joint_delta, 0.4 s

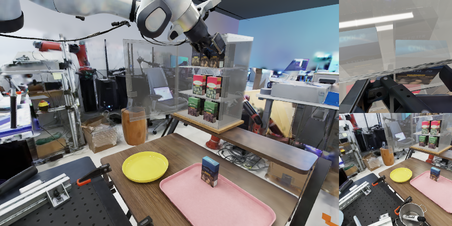R joints 71 55 -81 -100 77 152 154, 793 58 436, 76 -14 -64, -18 -98 1, 68. Camera 230 -364 427, 58 75 -32, 79 -61 0

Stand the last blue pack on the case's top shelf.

R508497496493501501498501
